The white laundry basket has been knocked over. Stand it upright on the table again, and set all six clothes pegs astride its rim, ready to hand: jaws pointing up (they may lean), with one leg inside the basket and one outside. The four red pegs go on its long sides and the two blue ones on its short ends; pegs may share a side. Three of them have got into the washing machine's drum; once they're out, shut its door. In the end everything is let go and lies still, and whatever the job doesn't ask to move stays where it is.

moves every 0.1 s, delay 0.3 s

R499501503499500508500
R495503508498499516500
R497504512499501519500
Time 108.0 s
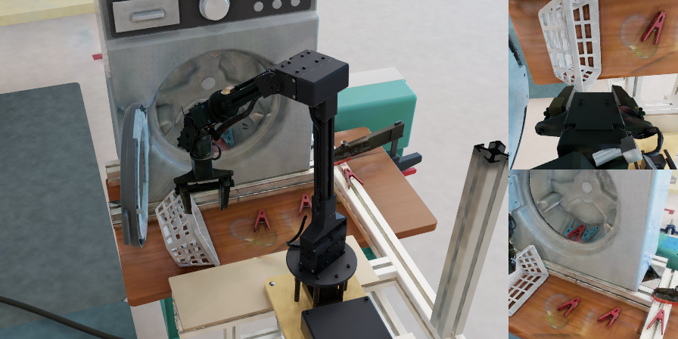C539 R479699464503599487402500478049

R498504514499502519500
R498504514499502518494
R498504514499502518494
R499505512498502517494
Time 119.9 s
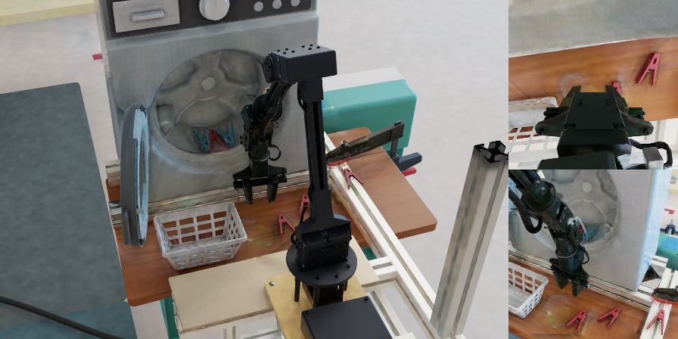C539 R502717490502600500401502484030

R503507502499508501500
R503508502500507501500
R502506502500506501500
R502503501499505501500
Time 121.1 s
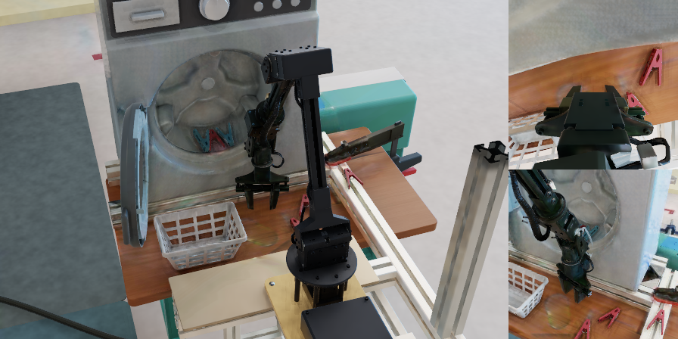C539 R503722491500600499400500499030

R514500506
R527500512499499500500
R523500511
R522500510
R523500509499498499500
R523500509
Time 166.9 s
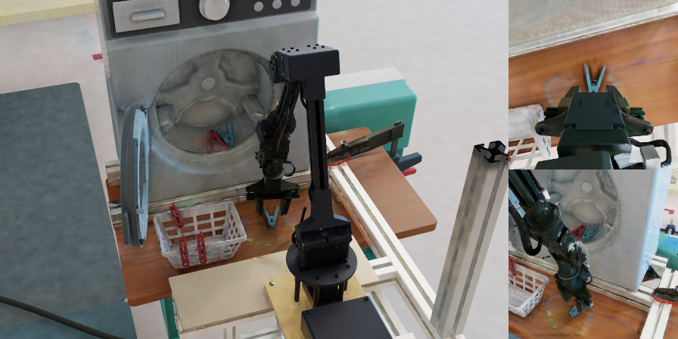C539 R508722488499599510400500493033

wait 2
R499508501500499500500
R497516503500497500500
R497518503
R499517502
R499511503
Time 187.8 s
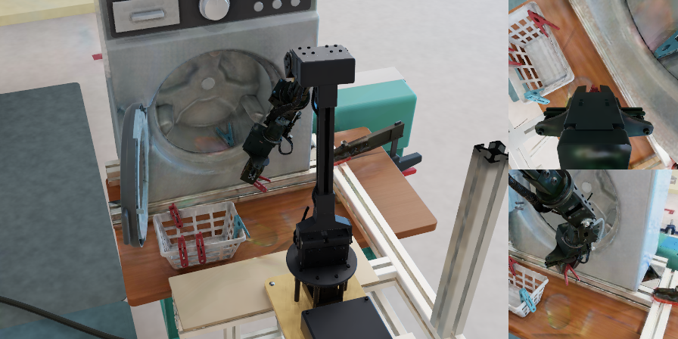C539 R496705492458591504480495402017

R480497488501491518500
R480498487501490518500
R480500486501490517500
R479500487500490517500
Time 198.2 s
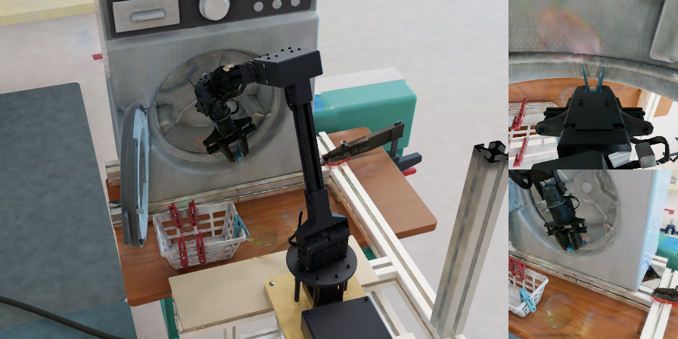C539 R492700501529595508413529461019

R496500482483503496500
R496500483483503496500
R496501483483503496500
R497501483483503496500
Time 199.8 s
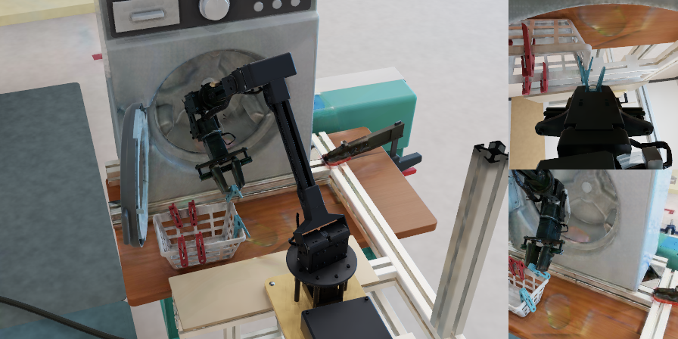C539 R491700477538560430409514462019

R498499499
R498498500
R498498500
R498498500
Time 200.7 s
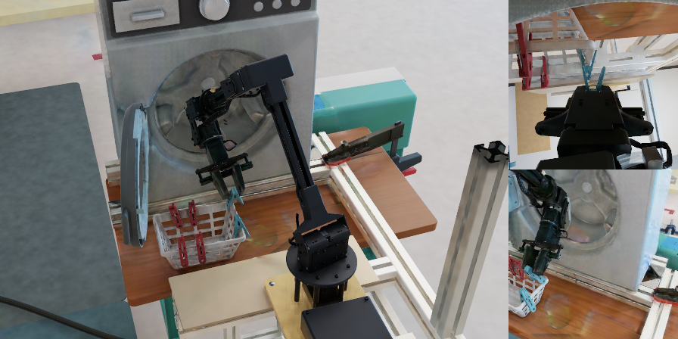C539 R491700475538552423408513463019

R499525501
R499523501
R499517501
R499512501
R499507502501499501514
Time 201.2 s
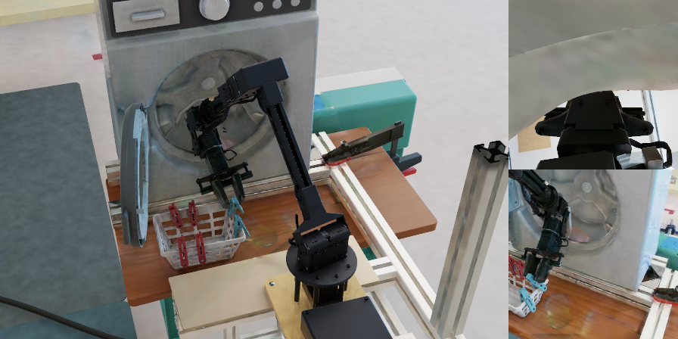C539 R491706475538550422408513463019

R499504502502499501513
R499503501502500501508
R500503501
R499502501
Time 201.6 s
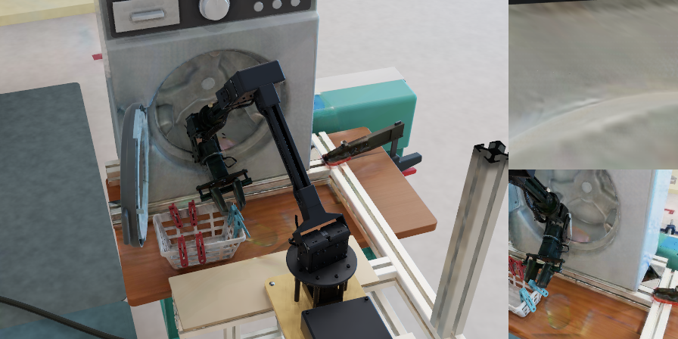C539 R491710475538550422408513463027

R499502501
R494483505506498500500
R489463510510498500500
R488458489514497501494
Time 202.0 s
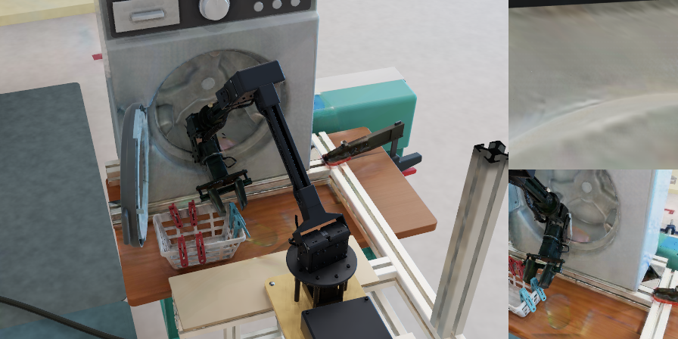C539 R491710475538551423408513463031

R490461464517496500494
R491466451517495500491
R491466451517495501493
R490467451517495502491
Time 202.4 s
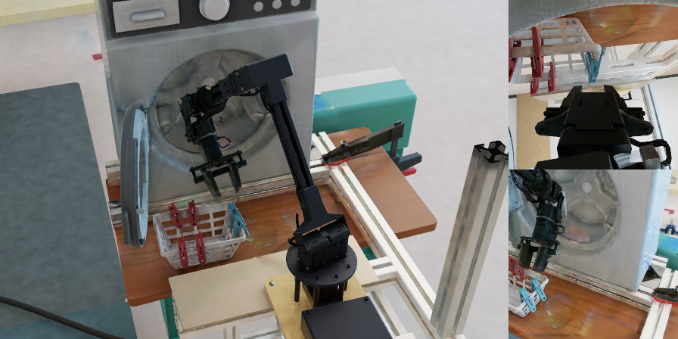C539 R488699474538561431408516464027

R490467451517495502494
R491467451517495502492
R491468451517495502494
R488469452516495502495
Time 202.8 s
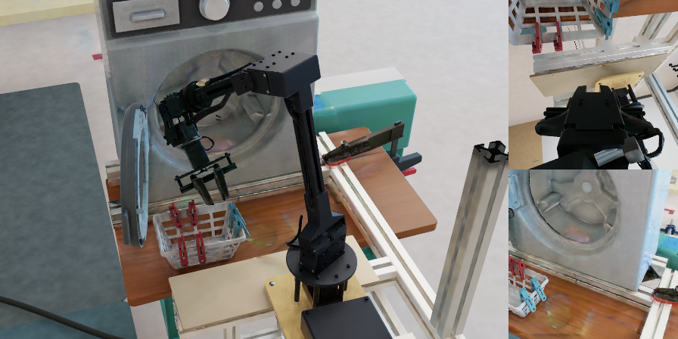C539 R485687454542575450410526464016

R486470452515494502500
R481475462511495501500
R476480471508495501500
R475484477507497500500
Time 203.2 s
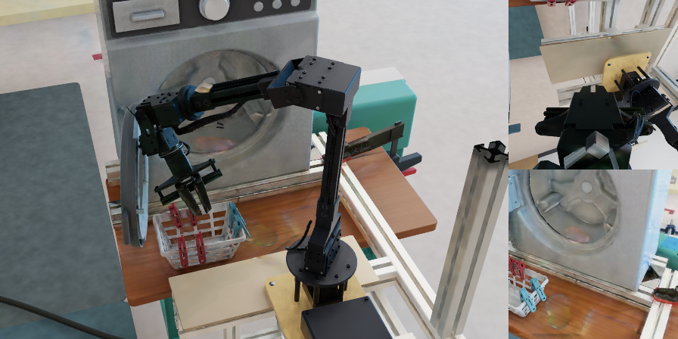C539 R480676436543586471411534469005

R471490483506497499496
R468494488504498499500
R465495490504499499500
R466495492504499498500
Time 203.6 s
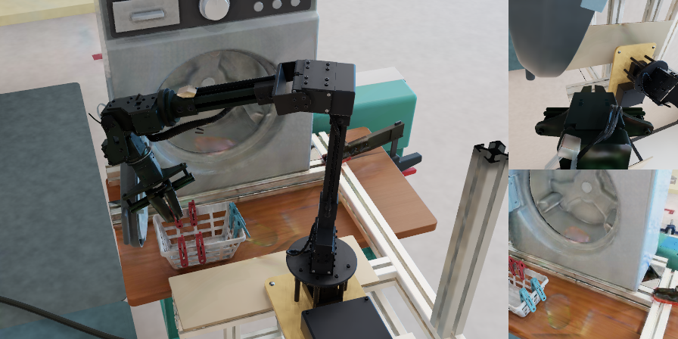C539 R470668426542589484412535469002

R466496493504498498500
R465497494505499499504
R480499496504500499500
R485500510505500498500
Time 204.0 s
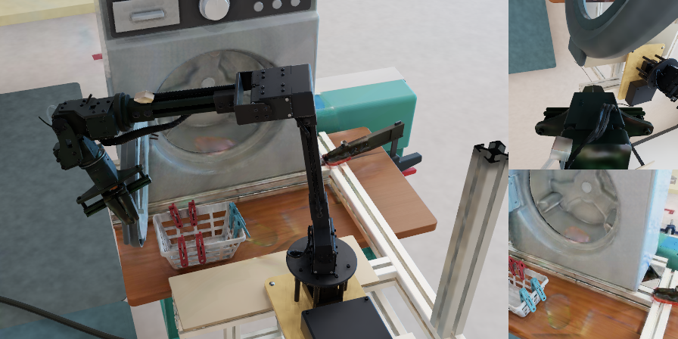C539 R456665422542590488412536469000

R483497523506499498500
R483498523505500499500
R494500524504500499500
R502501524503500499500
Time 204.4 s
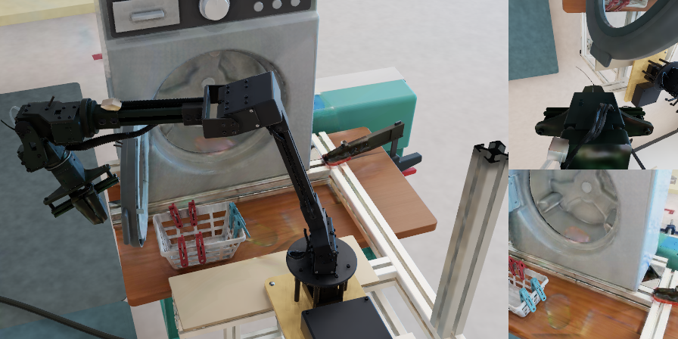C539 R446664422542590493413538469000

R504500521503501499500
R504499517
R504500514
R504500513
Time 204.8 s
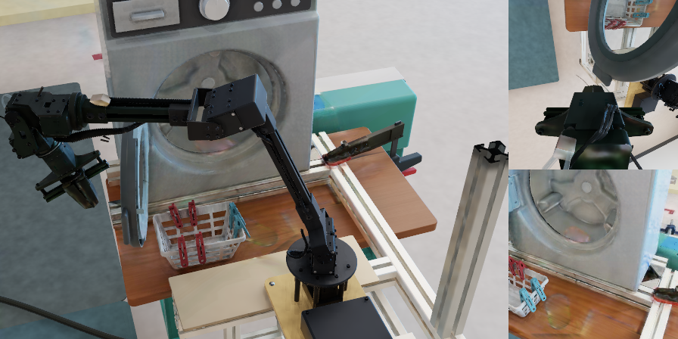C539 R443664430542591498413540471000

R503499511
R503499510502500499500
R503499511
R502499510
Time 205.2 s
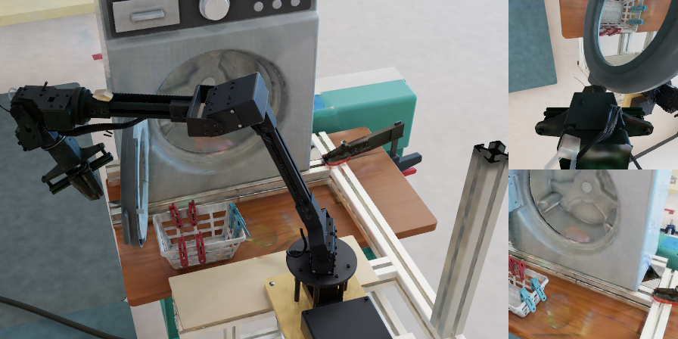C539 R444665435543590498413541471000

R502499508
R502499505
R502499503
R502499503
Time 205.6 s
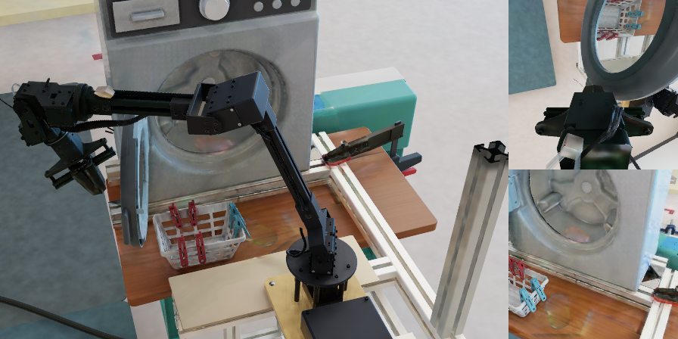C539 R444665438544590499414541471000

R502499503
R501499503
R501499502
hold
hold
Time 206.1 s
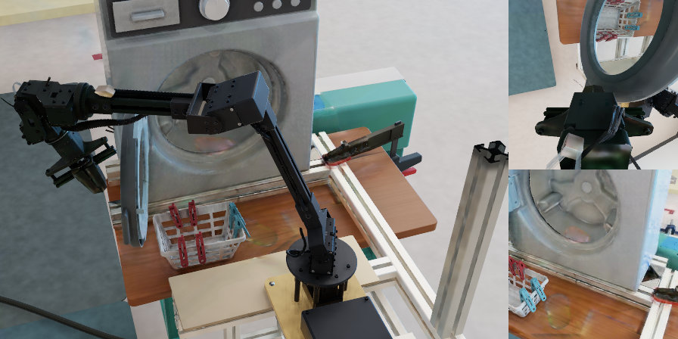C539 R444665438544590499414542472000

hold
R514499500502500500500
R528499500504499501500
R534498501506499502500
R536498502507499501500
R527499500505499501500
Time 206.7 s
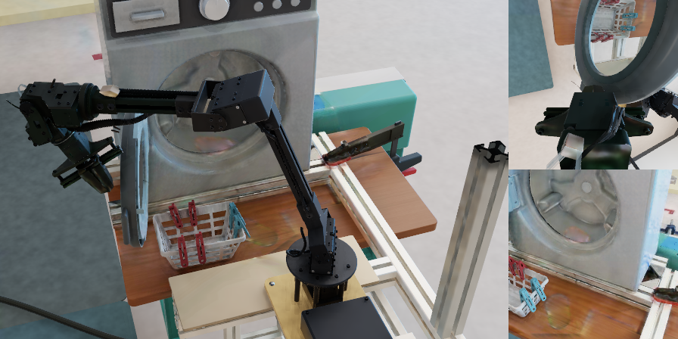C539 R448665439545589501414543472000

R526499503506499502500
R530499506508498503500
R534499506508498502500
R533499509508499503500
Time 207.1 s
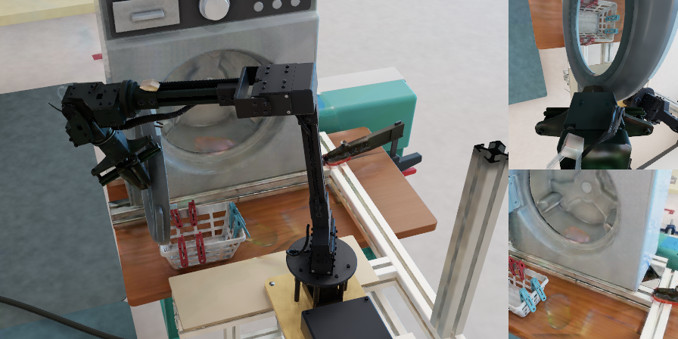C539 R461665440544589509415545473000

R532499513509499504500
R531499514508499505500
R530500517507499505500
R529500520507499506500
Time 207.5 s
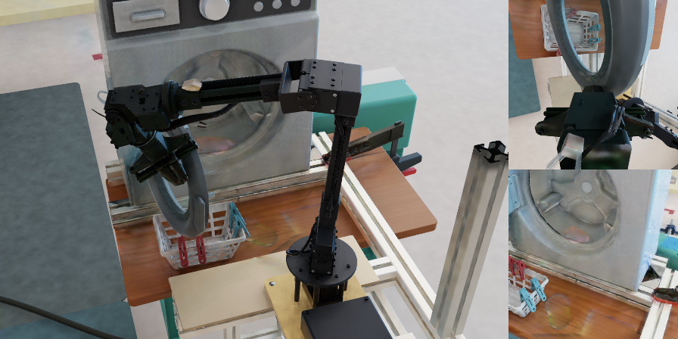C539 R474665444541589522414545475000

R528500521507499506500
R527499523507499507500
R525500526506499508500
R525500527506500508500
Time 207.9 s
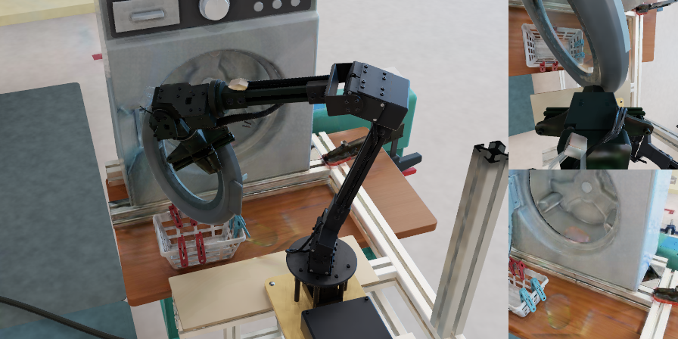C539 R486665451534588532412541479000

R523500529506500508500
R521499531505500508500
R520499532505501509500
R517500533504501510500
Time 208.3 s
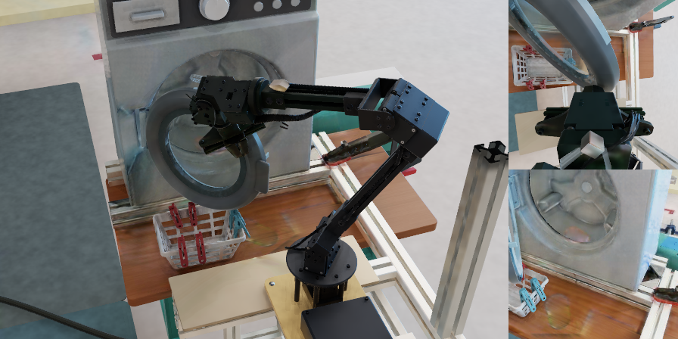C539 R495665462523588541409534478000

R515500533503501510500
R514500534502501510500
R510500536501501511500
R506502536500502510500
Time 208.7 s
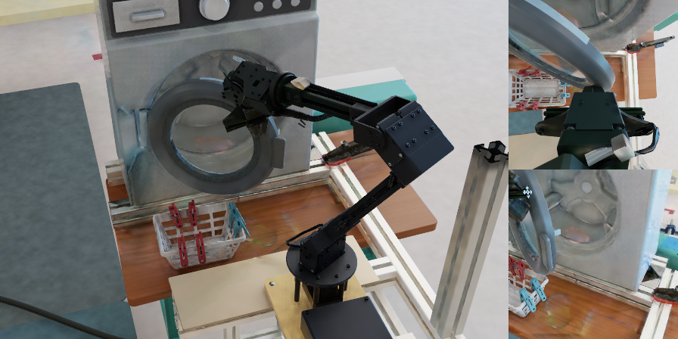C539 R502665475510587548406524475000

R505501532500502509500
R503501526500501507500
R501501521500501506500
R498501518500500506500
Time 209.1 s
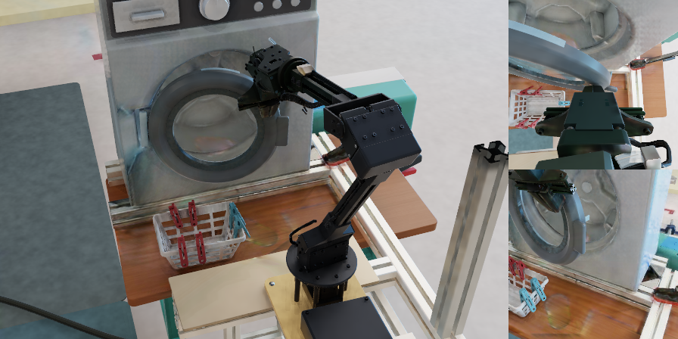C539 R505665488497587550404512473000

R498501515500500505500
R498500512500501504500
R498500510500501504500
R498500510500500504500
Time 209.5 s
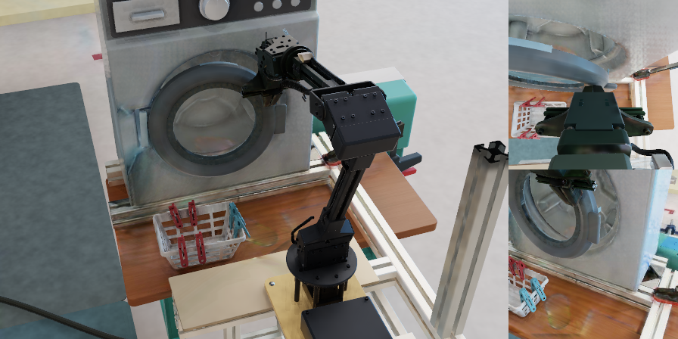C539 R505665495491586550404506472000

R497501509499500504500
R498500509500501504500
R498500508500501503500
R497501507
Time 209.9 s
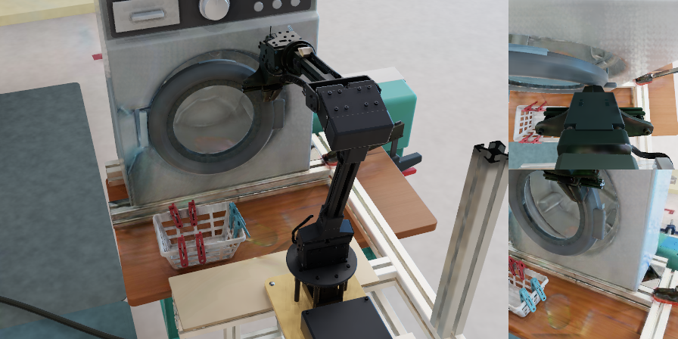C539 R505665499488586549404502472000

R497501505
R497501503
R497501503
R498501504
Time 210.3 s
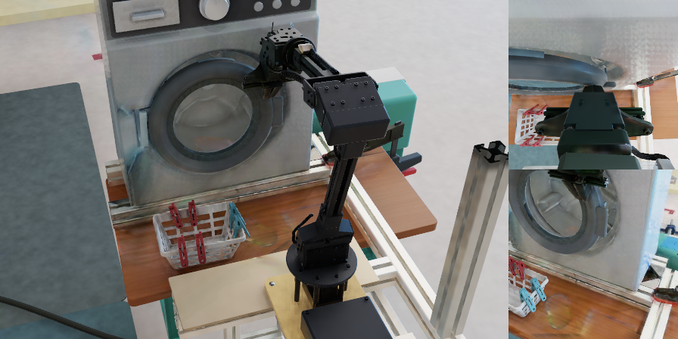C539 R505665500486586549404501472000

R497500504
R497501503
R498501503
R498500503
R506499491500500502514
R513498481500500502509
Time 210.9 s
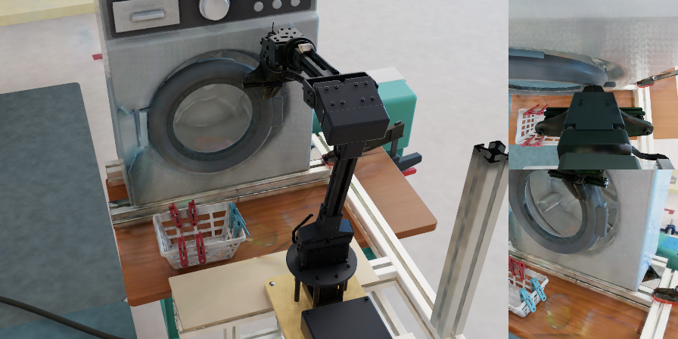C539 R505665500486586549404500472000

R516497478
R510496485
R509497489500500501540
R511498489499500501540
R512498489499501501526
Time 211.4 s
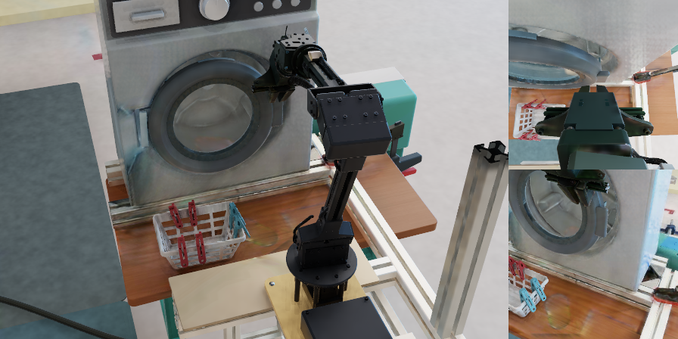C539 R509664496485585551404500472009

R509498491499501501507
R507499492
R506499493
R505499493
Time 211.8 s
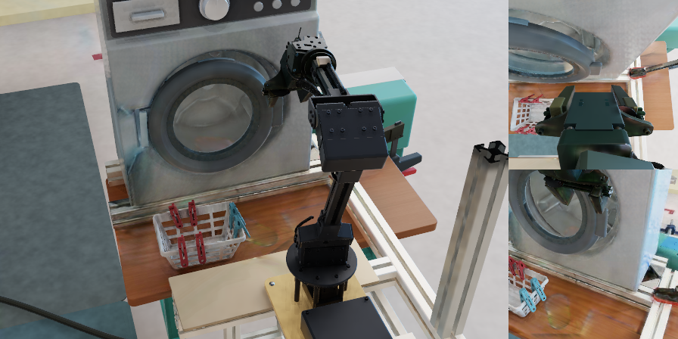C539 R513663493485585551404500472048

R505499493
R505499493
R503500494
R501500496
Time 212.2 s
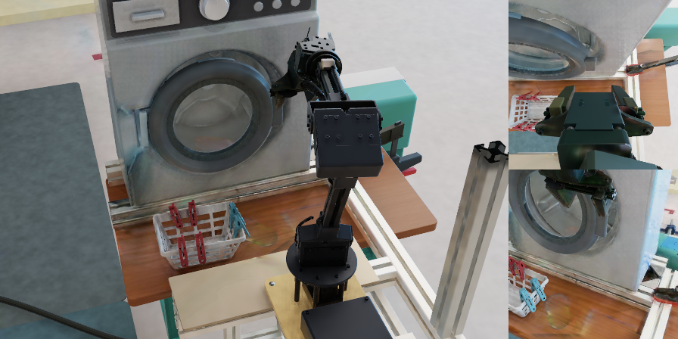C539 R516663491485585551404500472048

R499500497
R498500497
R498500497
R498500497
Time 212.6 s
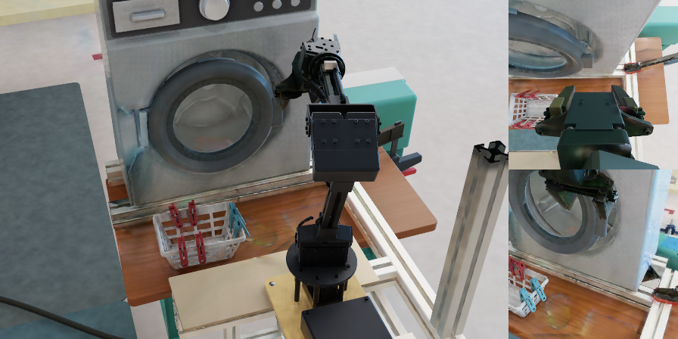C539 R517662490485585551404500472048

R499500498
hold
hold
hold
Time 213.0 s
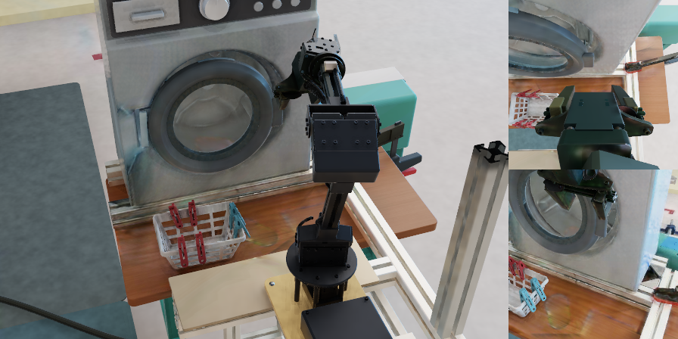C539 R517662490485585550404499472048

hold
hold
hold
hold
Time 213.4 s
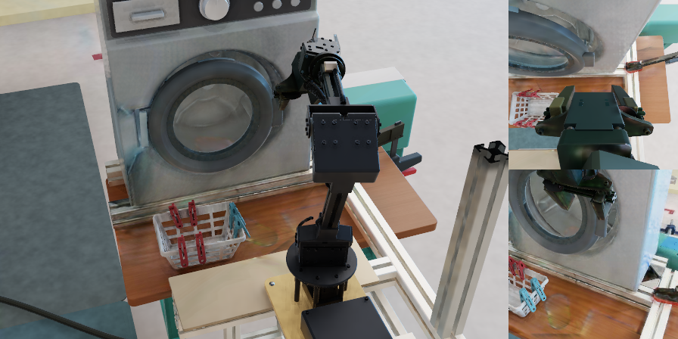C539 R517662490484585550404499472048

hold
hold
hold
hold
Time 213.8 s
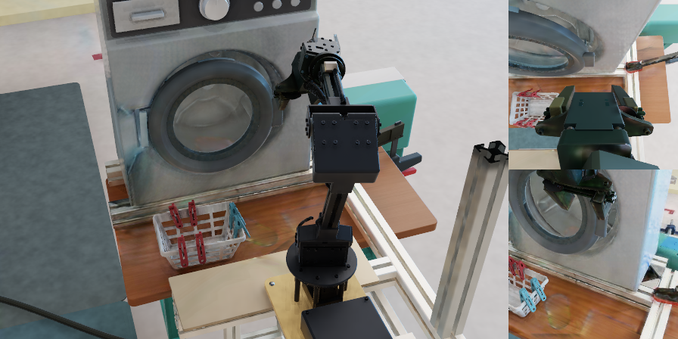C539 R517662490484585550404499472048

hold
hold
hold
hold
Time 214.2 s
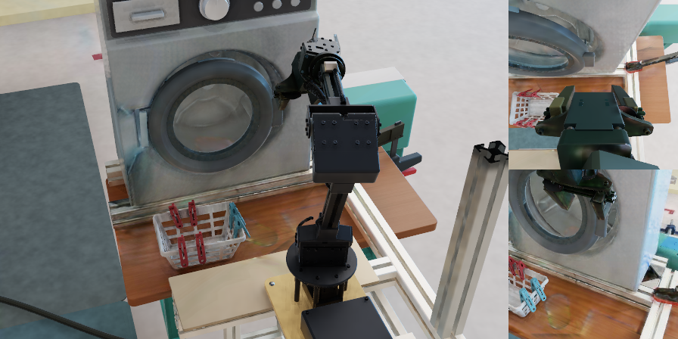C539 R517662490484585550404499472048

done
